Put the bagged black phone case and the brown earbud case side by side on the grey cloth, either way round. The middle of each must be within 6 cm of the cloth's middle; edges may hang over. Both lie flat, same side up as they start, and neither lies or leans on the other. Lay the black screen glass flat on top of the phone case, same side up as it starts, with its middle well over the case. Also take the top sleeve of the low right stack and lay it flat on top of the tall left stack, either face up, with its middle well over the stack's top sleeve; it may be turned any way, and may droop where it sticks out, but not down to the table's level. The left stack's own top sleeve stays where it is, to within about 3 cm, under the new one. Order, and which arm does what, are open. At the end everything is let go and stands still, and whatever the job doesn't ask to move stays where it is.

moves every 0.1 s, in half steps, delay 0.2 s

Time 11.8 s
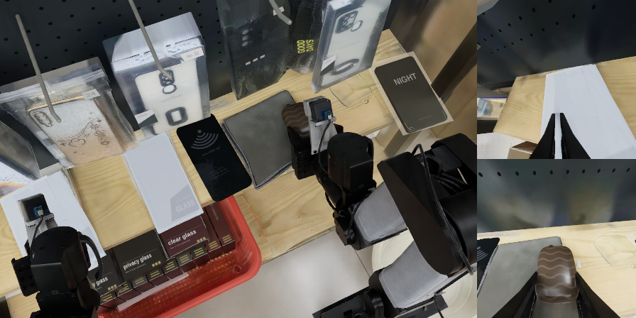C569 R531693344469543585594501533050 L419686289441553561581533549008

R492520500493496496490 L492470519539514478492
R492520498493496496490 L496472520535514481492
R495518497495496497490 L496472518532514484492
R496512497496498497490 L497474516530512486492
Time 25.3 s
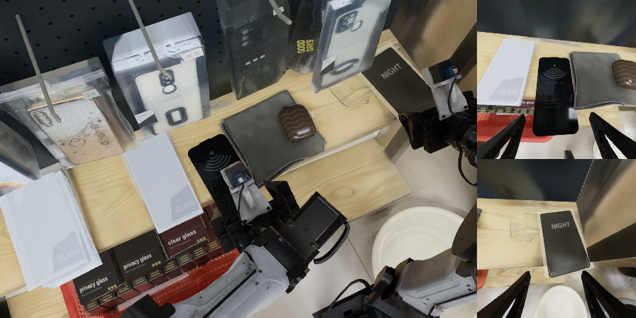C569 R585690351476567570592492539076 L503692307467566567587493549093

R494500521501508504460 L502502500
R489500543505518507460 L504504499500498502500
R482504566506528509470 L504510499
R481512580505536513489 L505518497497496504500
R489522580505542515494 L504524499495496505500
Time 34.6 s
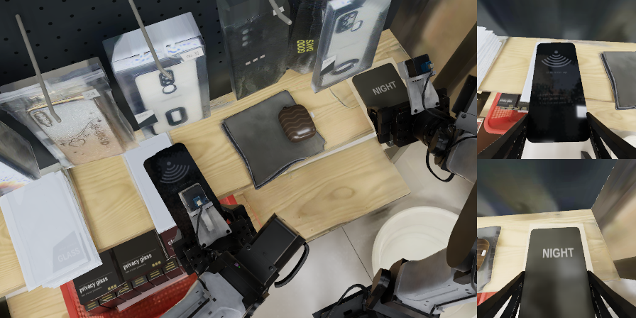C569 R572690354470563572593503537088 L485691296460566564585502552080

R496488501 L478482495
R496498501 L480482496
R498500500 L481484494502502498490
L481486494
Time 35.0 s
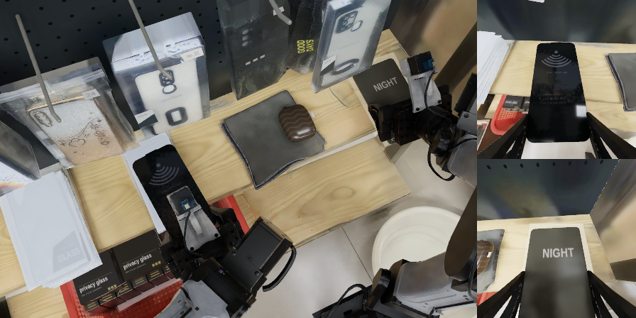C569 R572687354469561573593502538088 L481689295459565564586503552080

L481486494
L485488495
L490488498
L494488499
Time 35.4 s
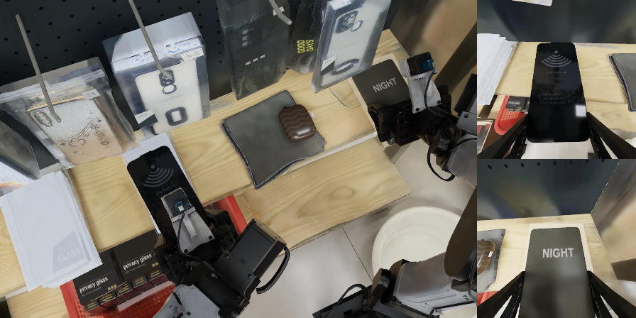C569 R571687354469561573593503538088 L479689294459565564586504552080

L494490499
L494490499
L498490502
L502494502
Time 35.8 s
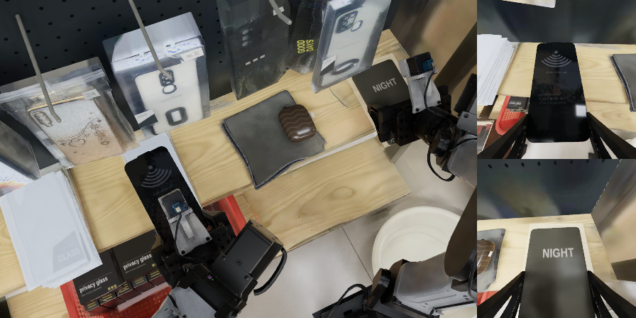C569 R571687354469561573592502538088 L478688294459565564586503552080

hold
hold
hold
hold
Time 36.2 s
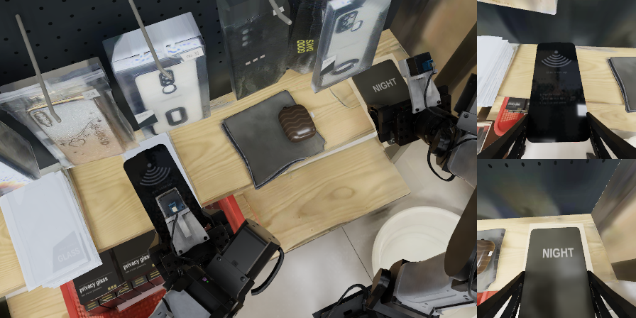C569 R571687354469561573592502538088 L478687294461565565586501551080

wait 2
R473496490
R447496479
R425498466502504500490
R419504458500506502490
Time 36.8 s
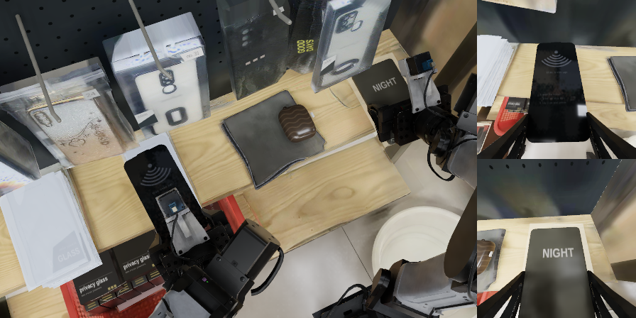C569 R569686353468560573592501539088 L478687294461565565586501551080

R432506463500510502490
R437504468502514502490
R439504471502516502490
R439504471502516502490
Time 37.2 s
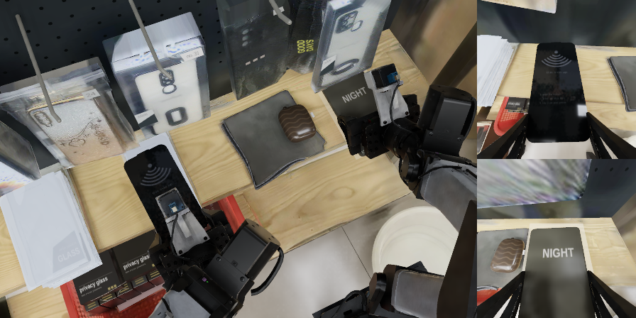C569 R554685346466560572591501542088 L478687294461565565586501551080

R440502473502518502490
R442502476504518503490
R444504476504518503490
R445508480503520505490
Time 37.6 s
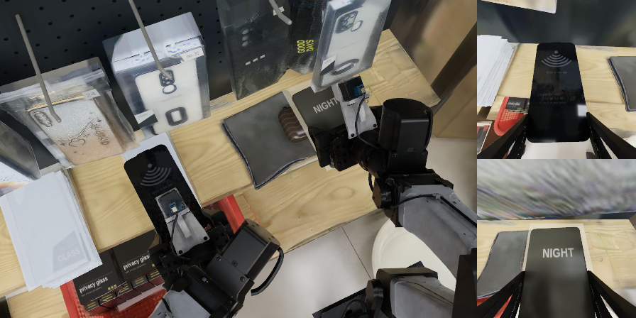C569 R539685340465559572590500544088 L478687294461565565586501551080

R444506484503520505490
R445504488503520505490
R444508492502520502490
R444514496500522502490
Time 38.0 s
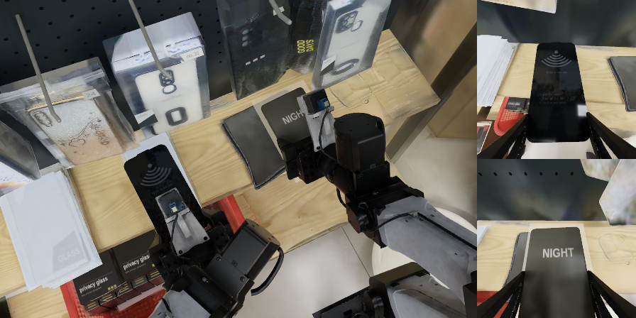C569 R526685335463559572589501545088 L478687294461565565586501551080

R446510503502520502490
R450504512503522505490
R459506518505522505490
R468510518503520505490
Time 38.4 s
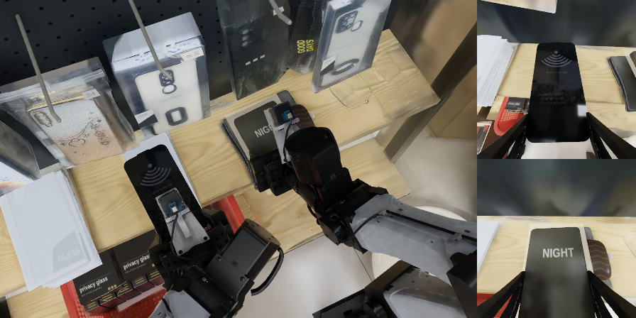C569 R515690332465563570590501544087 L478687294461565565586501551080

R480506518505518505490
R492508519504516503490
R498510520504514501490
R500514520502512498490
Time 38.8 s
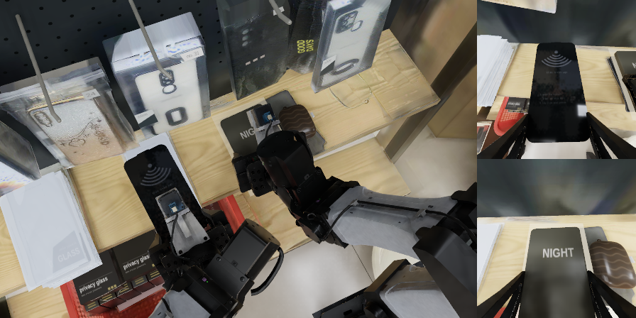C569 R510693332468564570591502541087 L478687294461565565586501551080

R501510516502512498490
R501508515502510498490
R501508515502510498490
R501514513501510496490
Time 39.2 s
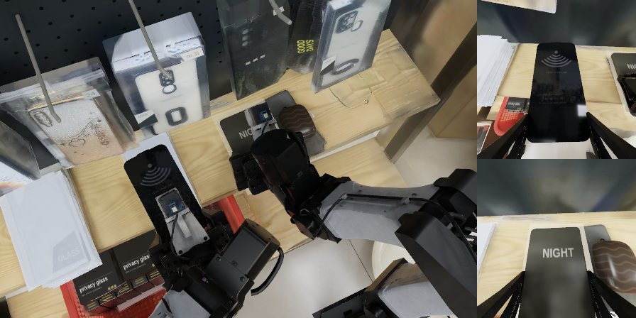C569 R509695333470565569592501539087 L478687294461565565586501551080

R503516513501510496490
R504514511501510496490
R504510509502508498490
R506506509502508498490
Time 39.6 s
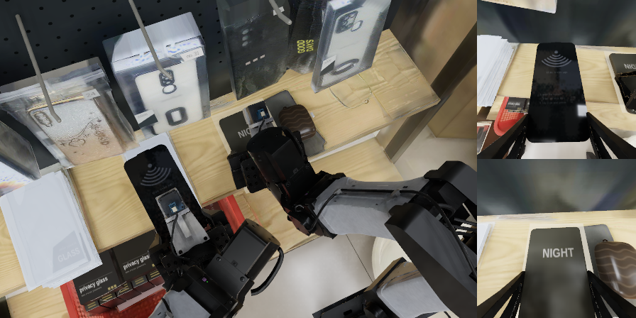C569 R509697334471567568592500539087 L478687294461565565586501551080

R506504509504508499490
R504504509504508499490
R506504509504508499490
R506502509504508499490
R505500507504508501490
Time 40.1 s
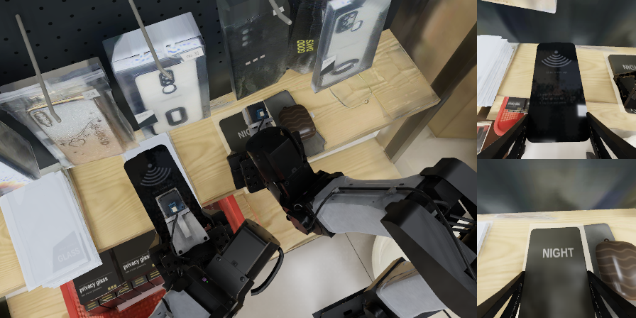C569 R509697334472567568592500538087 L478687294461565565586501551080

R503500505502506500490
hold
hold
hold
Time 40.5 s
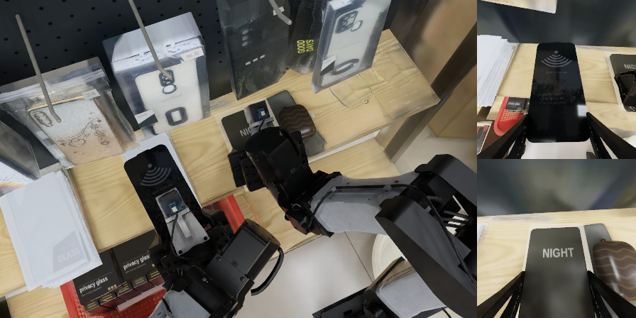C569 R510697335474566570594499535087 L478687294461565565586501551080

hold
hold
R498500500500498500514
R498500500500498500508
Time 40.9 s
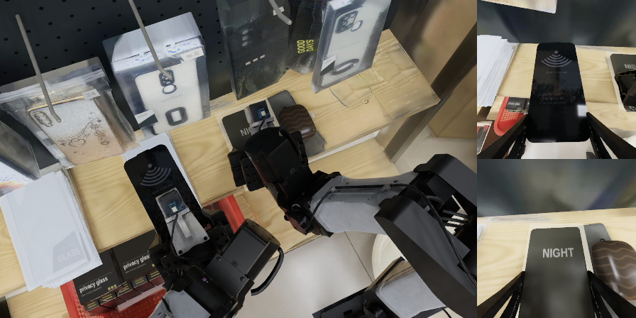C569 R510697335474566570594499535087 L478687294461565565586501551080

R498500500500498500506
hold
hold
hold
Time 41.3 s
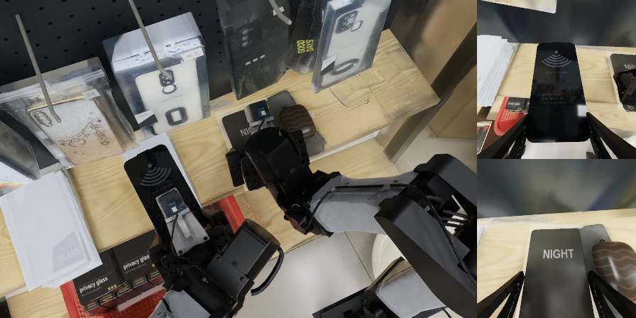C569 R510697335474566571594499535094 L478687294461565565586501551080

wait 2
R499494496502500502500
R497484493504498503500
R498462491509498508500
R502442490514498513500
R527430489514504513500
R552436484509508508500
R559458484502510502500
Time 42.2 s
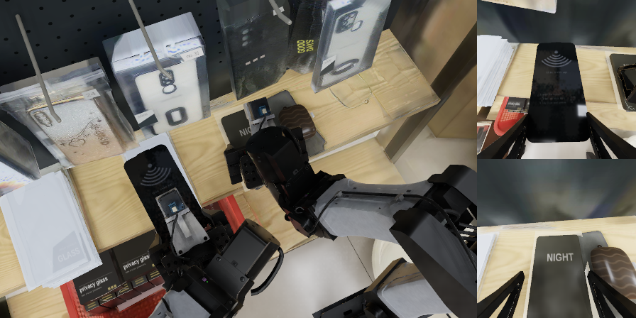C569 R508689335469559575593503536094 L478687294461565565586501551080

R577478485495512497500 L505500505
R588494482488514491500 L512500511500502500490
R599500478486516489500 L518500514
R599500476484516490500 L533502525498506498490
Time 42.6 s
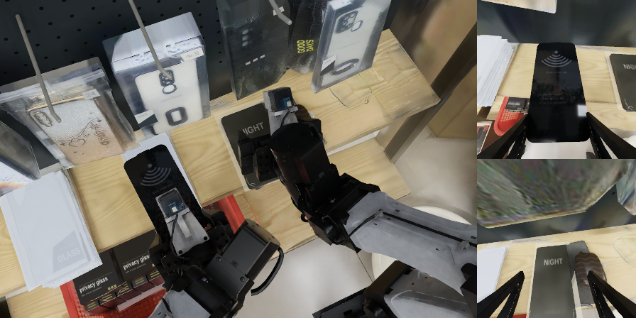C569 R517678336472554579595506530094 L478687294461565565586501551080

R599506474482514490500 L546504534498508498490
R602510472480514490500 L555510538496510499490
R569516474482508490500 L545512528494510499490
R563512474482508490500 L549514529494510499490
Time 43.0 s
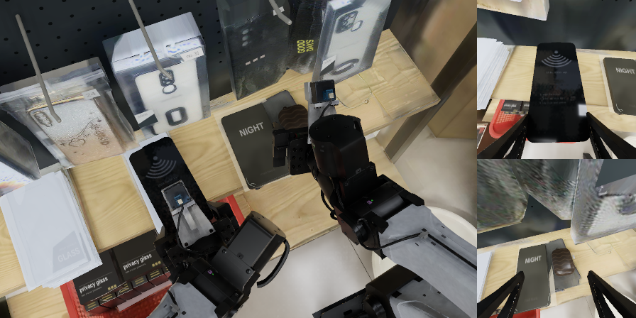C569 R532674335481556581598506518094 L482686298462565566586500550080

R566506477483508492500 L557514530494512499490
R586490481485514493500 L567516539492514498490
R563486485491510496500 L554516526492512498490
R555488481489506496500 L552518525492512498490
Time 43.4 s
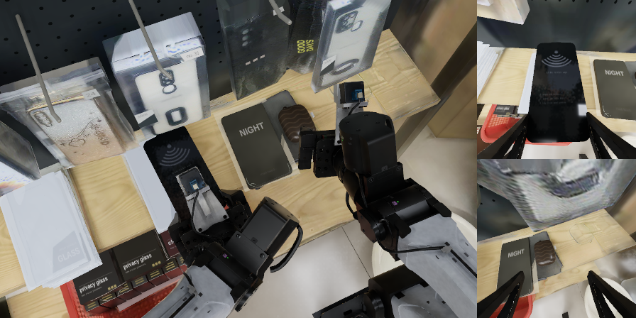C569 R544674333490562578600504509094 L488686304464565567588499548080

R560494478487508495500 L555518528492512498490
R578488480487512495500 L566520536492514498490
R580482480489514494500 L577520543490516498490
R574484477489510494500 L582520546490516498490
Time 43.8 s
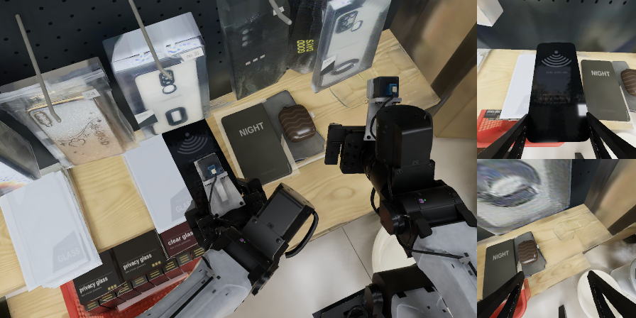C569 R556671332498565576600503500094 L495686309468566568589497545080

R550492478491504496500 L568522535490514498490
R522496482492498498500 L564526528490514500490
R499500485494494499500 L557528522489514502490
R492498490496494499500 L558530524489514502490
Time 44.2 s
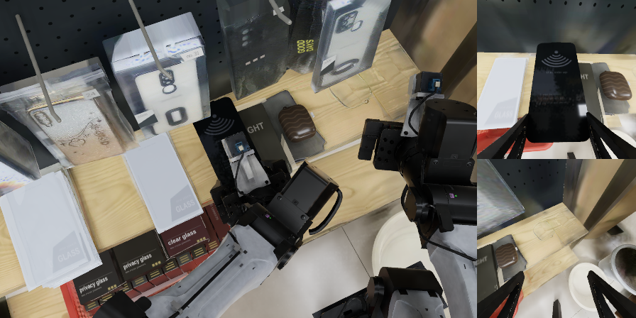C569 R567669331507568573600500491094 L504685317472567569591496541080

R496498491 L548528516490512500490
R495496493 L539534510489510502490
R495496493 L533540507489510504490
R497494495 L533544507489510504490
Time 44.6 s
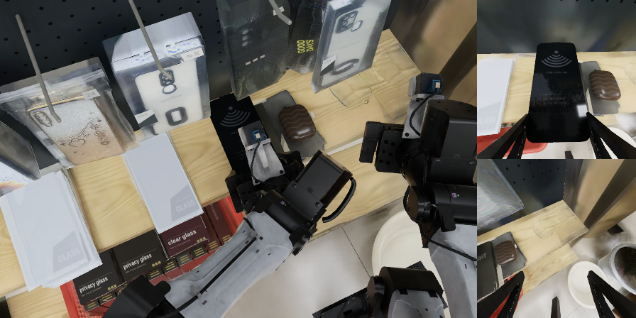C569 R567670330506569572600500492094 L510686321475568569592496538080

R496496497 L528542502489508504490
L523538499489508502490
L521536498491506502490
L519540496491506502490
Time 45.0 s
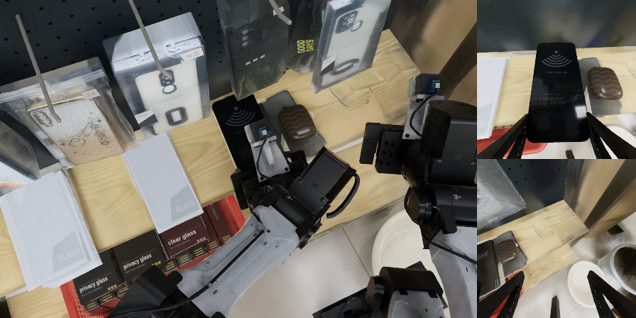C569 R566669330505569572600499493094 L511689322475569568593498537080

L519542496491506504490
L519540496491506504490
L519536498491506502490
L519530498494506501490
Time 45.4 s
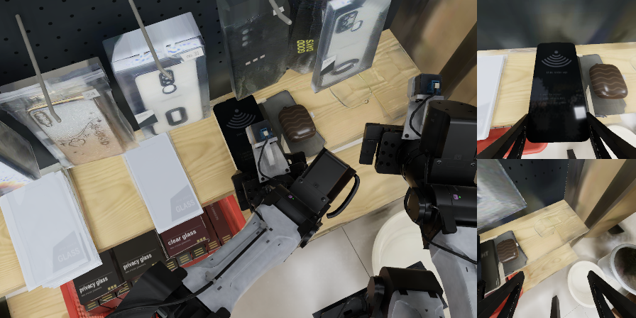C569 R566669330505569572600500493094 L511692322474570567593500537080

L519526498494506501490
L519526498494506501490
L517526497494506501490
L517526497494506501490
L519526498494506501490
L517522497496504501490
